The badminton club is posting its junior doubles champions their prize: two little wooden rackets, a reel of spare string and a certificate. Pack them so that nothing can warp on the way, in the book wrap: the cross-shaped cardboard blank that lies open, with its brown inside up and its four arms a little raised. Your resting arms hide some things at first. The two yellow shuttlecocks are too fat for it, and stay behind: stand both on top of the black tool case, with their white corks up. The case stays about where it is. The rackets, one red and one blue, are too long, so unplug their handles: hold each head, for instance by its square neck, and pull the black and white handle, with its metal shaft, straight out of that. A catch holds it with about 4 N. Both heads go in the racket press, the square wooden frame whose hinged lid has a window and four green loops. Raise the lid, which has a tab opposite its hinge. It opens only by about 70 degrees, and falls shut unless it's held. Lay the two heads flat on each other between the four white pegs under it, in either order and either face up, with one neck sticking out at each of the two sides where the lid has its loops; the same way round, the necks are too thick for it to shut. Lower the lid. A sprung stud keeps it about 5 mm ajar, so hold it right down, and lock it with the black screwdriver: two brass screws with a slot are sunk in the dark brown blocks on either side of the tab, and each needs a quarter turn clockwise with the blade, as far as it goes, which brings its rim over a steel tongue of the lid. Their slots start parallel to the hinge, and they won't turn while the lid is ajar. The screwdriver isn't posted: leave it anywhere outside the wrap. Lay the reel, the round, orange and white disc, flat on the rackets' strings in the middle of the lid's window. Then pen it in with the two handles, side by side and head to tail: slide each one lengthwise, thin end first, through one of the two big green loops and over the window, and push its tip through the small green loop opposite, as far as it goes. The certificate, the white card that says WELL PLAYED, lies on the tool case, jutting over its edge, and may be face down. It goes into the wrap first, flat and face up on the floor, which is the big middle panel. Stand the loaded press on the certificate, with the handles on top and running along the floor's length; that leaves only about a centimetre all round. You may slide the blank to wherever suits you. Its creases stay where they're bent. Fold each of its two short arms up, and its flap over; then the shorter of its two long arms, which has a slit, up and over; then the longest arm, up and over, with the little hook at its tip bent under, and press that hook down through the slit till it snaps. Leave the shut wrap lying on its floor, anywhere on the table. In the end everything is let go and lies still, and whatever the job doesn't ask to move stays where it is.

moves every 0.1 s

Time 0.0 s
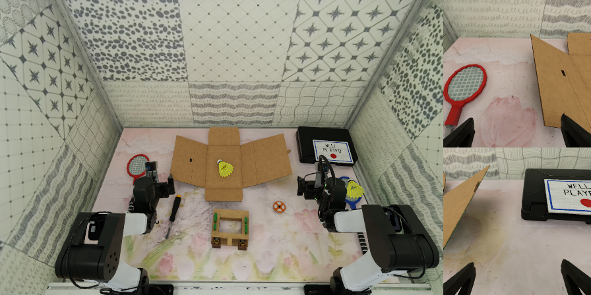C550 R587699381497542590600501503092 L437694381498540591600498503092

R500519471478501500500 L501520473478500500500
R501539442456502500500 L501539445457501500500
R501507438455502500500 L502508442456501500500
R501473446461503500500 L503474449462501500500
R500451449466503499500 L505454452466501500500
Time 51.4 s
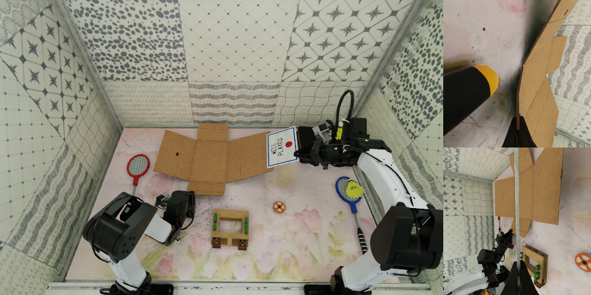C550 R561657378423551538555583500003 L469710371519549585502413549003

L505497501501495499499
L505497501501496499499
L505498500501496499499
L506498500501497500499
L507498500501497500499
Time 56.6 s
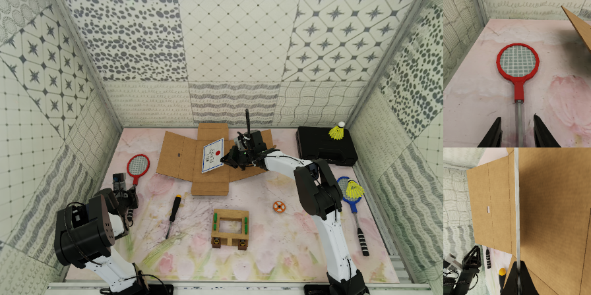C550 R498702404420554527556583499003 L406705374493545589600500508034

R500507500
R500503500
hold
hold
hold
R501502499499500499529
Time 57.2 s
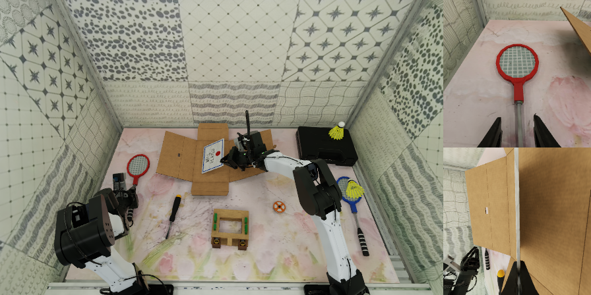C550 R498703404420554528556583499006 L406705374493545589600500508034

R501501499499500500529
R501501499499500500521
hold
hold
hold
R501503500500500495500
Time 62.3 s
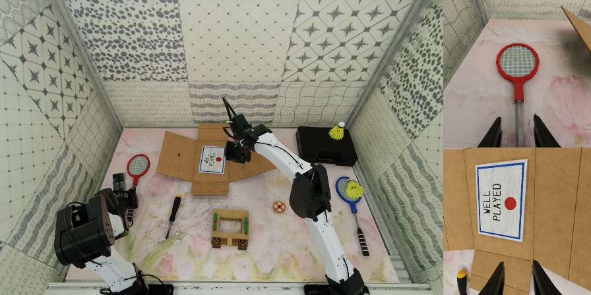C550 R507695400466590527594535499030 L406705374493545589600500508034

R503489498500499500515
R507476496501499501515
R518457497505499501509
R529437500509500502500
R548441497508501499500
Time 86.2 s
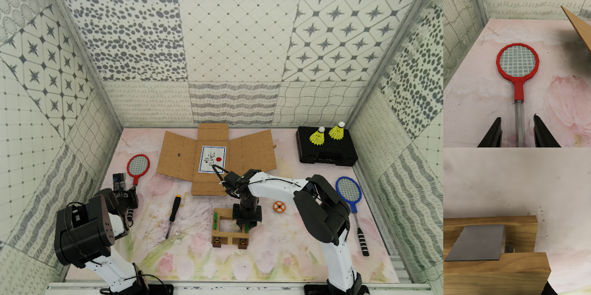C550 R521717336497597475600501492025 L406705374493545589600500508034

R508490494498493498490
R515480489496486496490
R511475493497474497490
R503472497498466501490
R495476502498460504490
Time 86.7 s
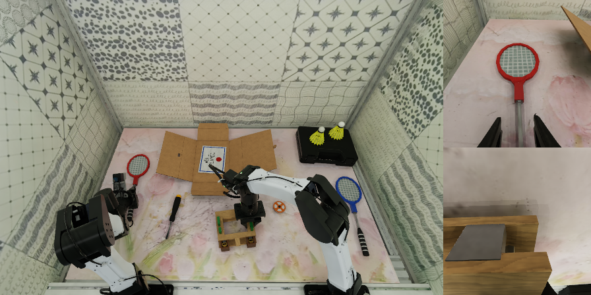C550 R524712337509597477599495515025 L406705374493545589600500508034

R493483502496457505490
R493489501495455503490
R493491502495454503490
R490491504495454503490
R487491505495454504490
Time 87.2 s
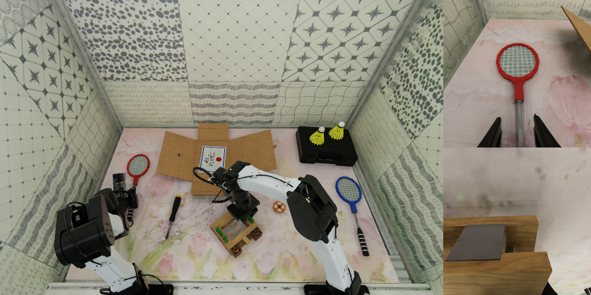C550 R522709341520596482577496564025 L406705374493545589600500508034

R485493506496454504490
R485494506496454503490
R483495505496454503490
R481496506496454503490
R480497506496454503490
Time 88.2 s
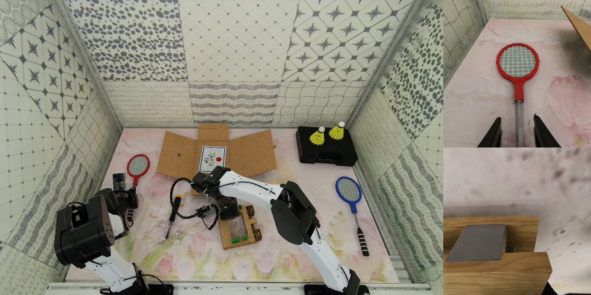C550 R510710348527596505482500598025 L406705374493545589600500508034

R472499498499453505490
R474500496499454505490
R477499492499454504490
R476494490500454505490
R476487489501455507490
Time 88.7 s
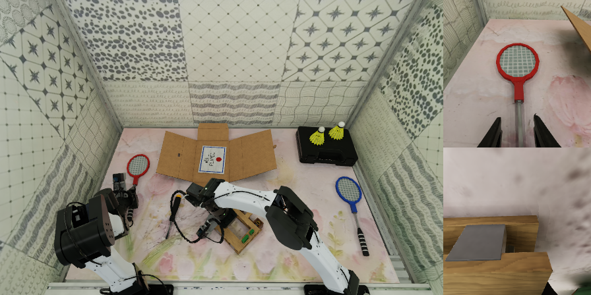C550 R504716345523596516429505570025 L406705374493545589600500508034

R476481488501456509490
R478480486501457509490
R479481486501457509490
R480482486501460509490
R480482485502463510490
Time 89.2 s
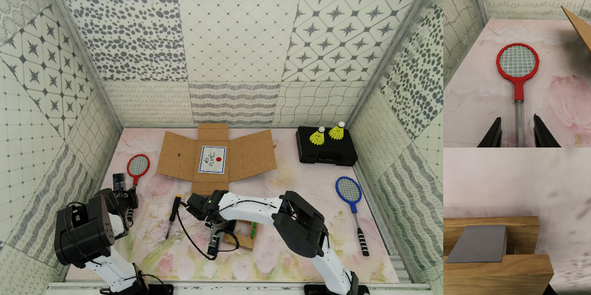C550 R502717339513597522404506527025 L406705374493545589600500508034

R485488486501472510490
R489494485500479509490
R491498489498487508490
R492501490497491506490
R493501490496494504490
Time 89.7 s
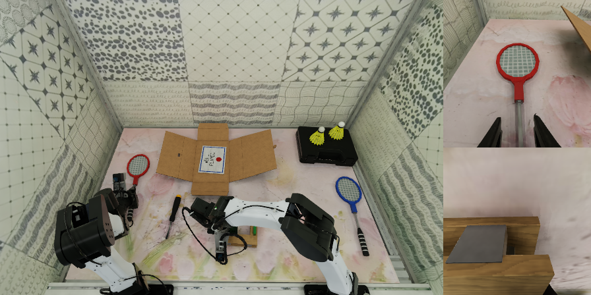C550 R501717337505596526400503508025 L406705374493545589600500508034

R494501489496496504490
R495501489496497504490
R495501489496497504490
R495501489496497504490
R495501489496498504490
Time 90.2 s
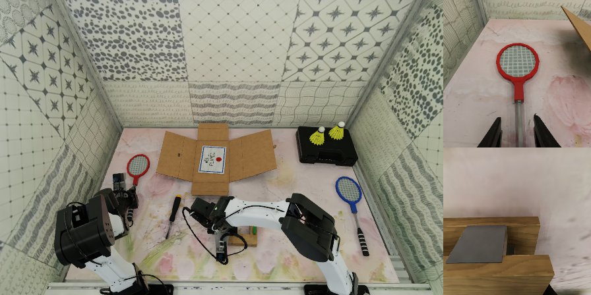C550 R501717337505596526400503507025 L406705374493545589600500508034

R496501490497498503490
R496501490496498503490
R497500491497498502490
R497500492497499502490
R497500493497499501490
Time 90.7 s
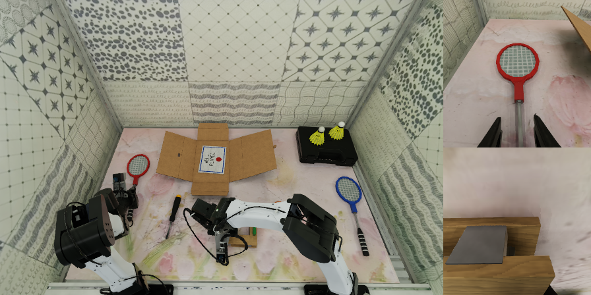C550 R500717336503596526400501506025 L406705374493545589600500508034

R498500494497499501490
R498500495497499501490
R498500495497500501490
R498500495497500501490
R498500495497500501521 L498501508501499501508
R499500496497500501521 L495502515503499501508
R499500496497500501519 L495511524502499501505
L494516531501500501500
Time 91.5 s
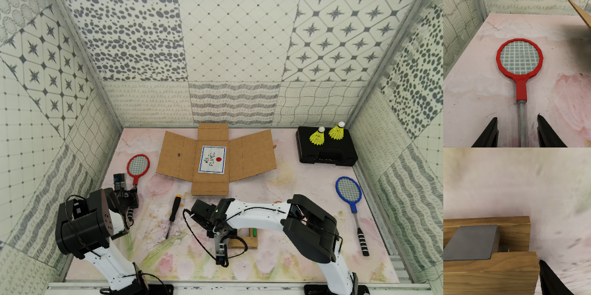C550 R499717334501597523400500504044 L405710377493547588600499509042

R502486501 L496513531
R502474499 L497508527
R501466498 L497503521503500501500
R500467503504501500500 L498499516503499501500
R499466506506502501500 L498501511
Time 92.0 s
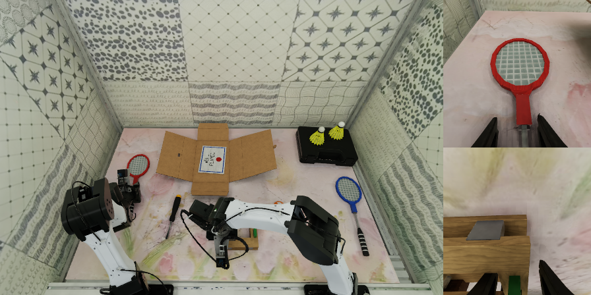C550 R499713330502598518400502502044 L404715385493547588600500508042

R500468509507503501500 L499501509
R500469511507503501500 L500502508
R499470512507503502500 L500502508
R499472513507504502500 L500502506
R500474513508504502500 L500503506
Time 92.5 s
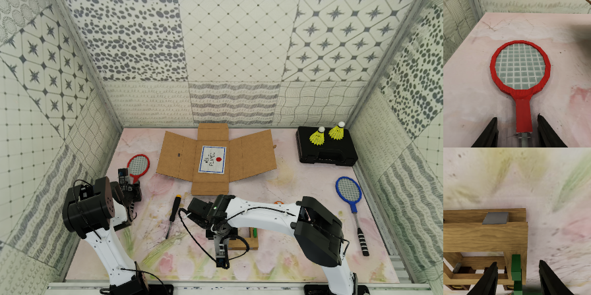C550 R500707329503599517400503502044 L404715386493546589600500508042

R499475512508503502500 L500503506
R499475512508503503500 L500503506
R498474513508503503500 L500504505
R498476515508503503500 L500503504
R497479515508503503500 L500503504
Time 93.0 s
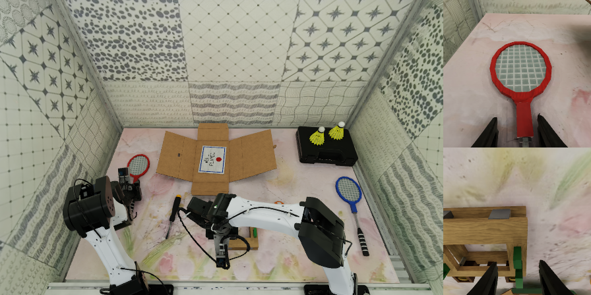C550 R500704328503599517400503502044 L404715387493545589600500508042

R498482515508503503500 L501503503
R498483515508503503500 L501503503
R497483515508503503500 L501503502
R497483515508503503500 L501503501
R498485514508503503500 L500502500
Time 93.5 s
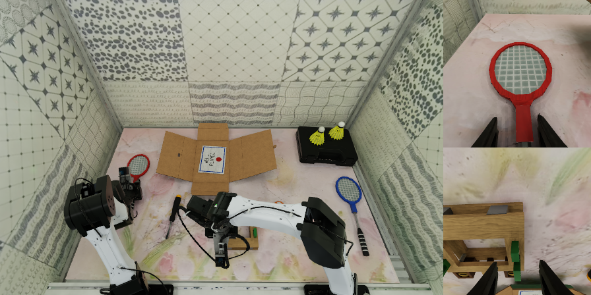C550 R499702328502598519400501503044 L404715388492545589600500509042

R500490512506502501500 L500502500
R501496509504502500500 L500502499
R500500506 L500502499
R500503502 L501502499
R500503500 L500502499
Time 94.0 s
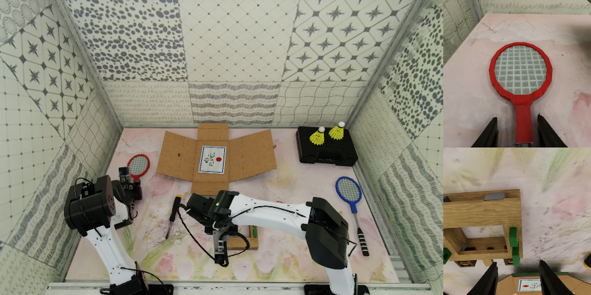C550 R499699331501597523400500504044 L404715388492545589600500509042

R500503500 L500502499
R500503500 L501502499
R500503500 L501502499
R500503499 L500502499
R500503499 L500502499
R500503499
R500503499
R500503499
R500503499
R500503500 L501502499
R500503500
R500503500
R500503500
R500502500 L500501499499501500460
L500501499499501500460
L500501499499500500479
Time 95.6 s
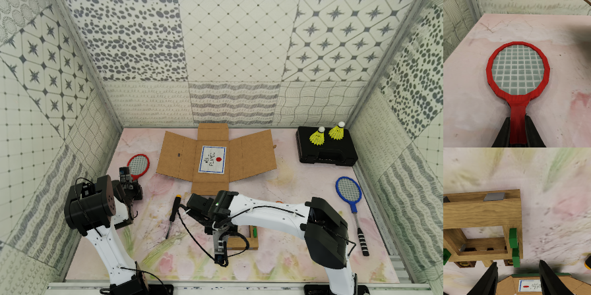C550 R499699331501597523400500504044 L405715388493545589600499508016

L500501499499500500486
L499501499499500500486
L499501499499500500486
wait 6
L500501499
L500501498
R500488514514509504500 L500504488490496495490
R501475527528517507500 L500507477481492491490
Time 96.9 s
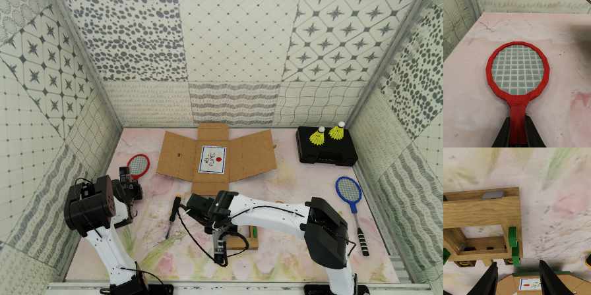C550 R499700332502596527400500508044 L405715388494548588600499508016

R503460528537522512500 L507485476481488490490
R503443525541523517500 L514468478483485490490
R501432520542523523500 L523454483486483491490
R502429520543523526500 L528441491491482493490
R505433520541524528500 L530431499497479493490
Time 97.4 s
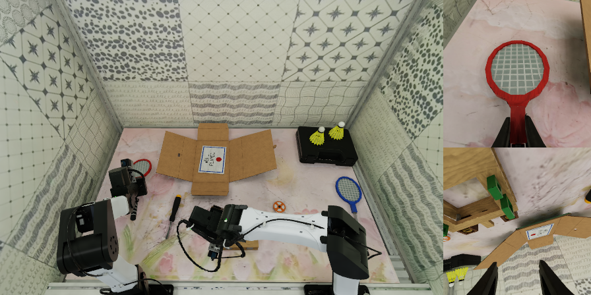C550 R501688338500578562405480524044 L413704380489566574598493520016

R507436519540524529500 L532426502500477493490
R506435518539524531500 L538431502501475491490
R506433516539523533500 L543436501501474490490
R507436513536521533500 L551445500500473488490
R509440511533519532500 L555451500500473487490
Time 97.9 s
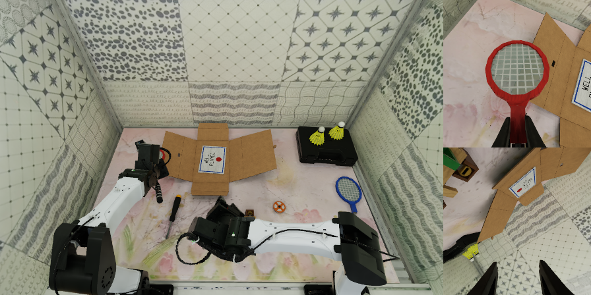C550 R503671343502543590424442529044 L438680381482574565591486540016

R509450508526515526500 L560458505501473485490
R509459505521512521500 L563466509501473484490
R507467502514508516500 L566479513503474483490
R506473500510506513500 L569488516504476482490
R505475499508504511500 L563509513503479484490
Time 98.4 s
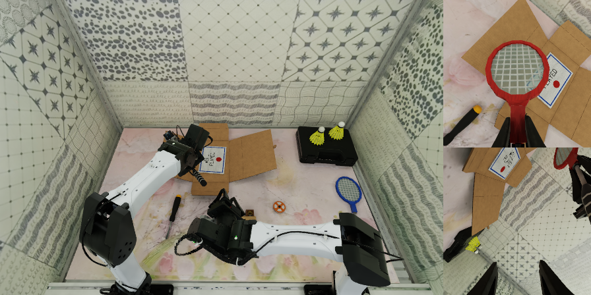C550 R504665345506528596435428525044 L469674383483582555577477559016

R505477498507503509500 L559523511501481486490
R504478498506503509500 L546525510502485490490
R504479498505502508500 L538519512503489493490
R504481499504502507500 L523502514507492494490
R503488500503501505500 L513490516509493494490
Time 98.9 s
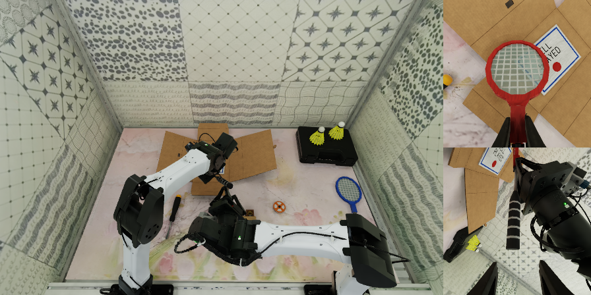C550 R505660345506524597440423523044 L484687382482587545570479569016

R501495500 L506484516510495495490
L506483516510496495490
R499503499 L505484516510496496490
R499504500 L505484516510496496490
R499503500 L505485515509497496490
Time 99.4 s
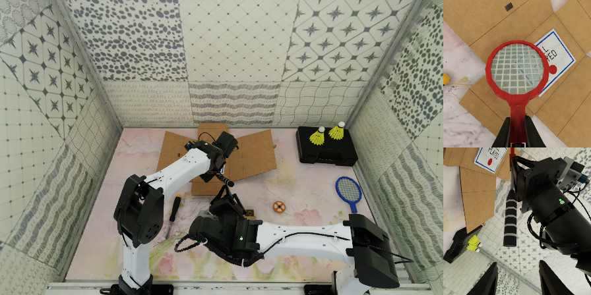C550 R505659345506523597442421522044 L484685384482586548567475570016

R499503500 L505489511507498497490
R499503500 L503493507505499498490
R499503500 L501496503
R499502500 L501497501
R499503500
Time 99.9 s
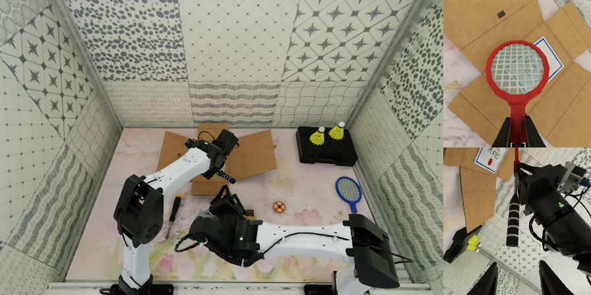C550 R505659345506523597442421522045 L485683386483584552565470570016

R499502500
R499502500 L500500498
R499502500 L500500498
R499502500
R499502500
R499502500
R499502500
R499502500
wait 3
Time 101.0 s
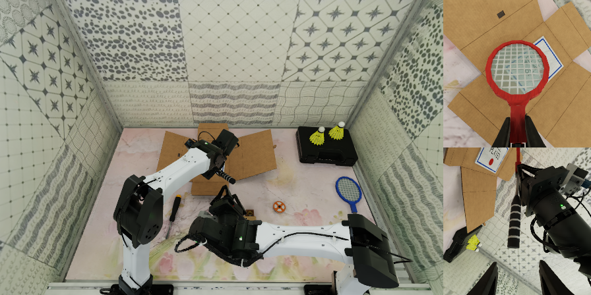C550 R505660345506523597441422522045 L485683386483583552565470569016

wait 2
R495501510503499504500
R490501519506497507500
R490501518506497508500
R495499520505499507500
R497496519504500506500
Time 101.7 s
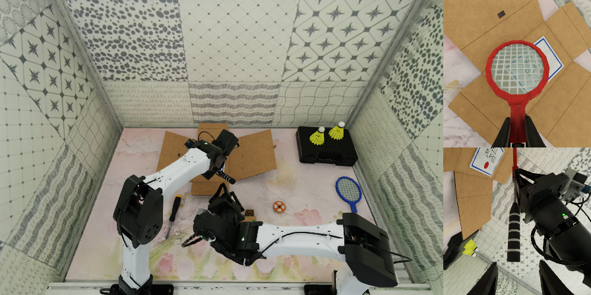C550 R503662349503519598443420517045 L485683386483584552565470570016

R501502518503501504500
R503506516
R503506513501501501500
R502503510
R502501510
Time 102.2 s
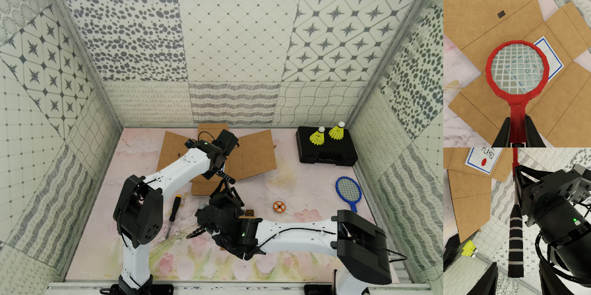C550 R504664353504518598443420517045 L485683386483584552565470570016

R502502510
R503503511
R503504512
R502503509
R501501506
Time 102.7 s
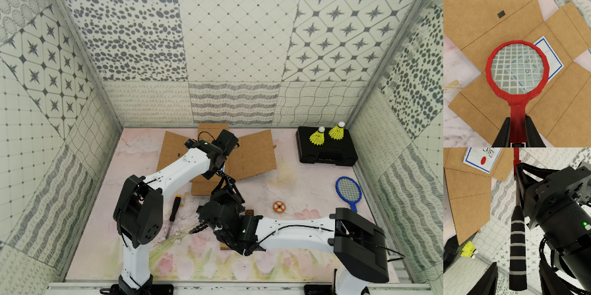C550 R505665356505518598443420517045 L485683386483584552565470570016

R500500503
R501500503
R501501503
R501501503
R501500502
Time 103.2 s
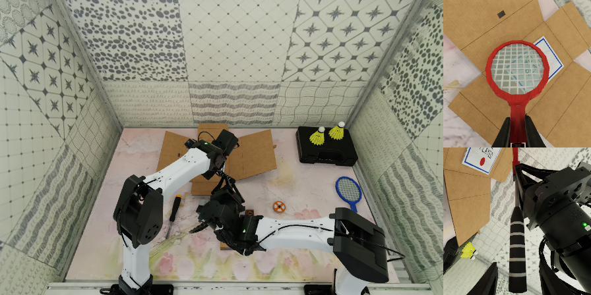C550 R505665357504518598443419517045 L485683386483584552565470570016

R501500502
hold
R501500501501501500460
R500500500500501499460
R500500500500500499475
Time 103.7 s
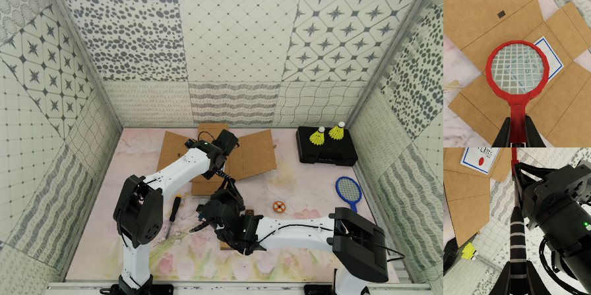C550 R505665357504517598444419517017 L485683386483584552565470570016

R500501500500500499483
R500500500500500499483
R500500500500501499483
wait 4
R501496502498500499490 L498501500
R502492505495499498490 L496502501500499501490
R504489504497500499490 L492503503500498502490
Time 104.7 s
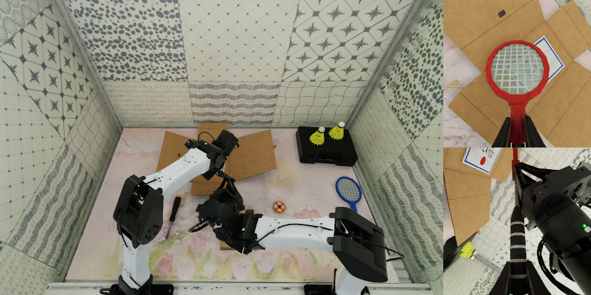C550 R505664357505519598442420518018 L485684386483584552565470570016

R507487503499502501490 L488503505501497503490
R510485501501503502490 L485504506501496505490
R512481500503504503490 L483505507501495506490
R513480500503504503490 L483504508502495505490
R513480499503504503490 L483504508502496505490
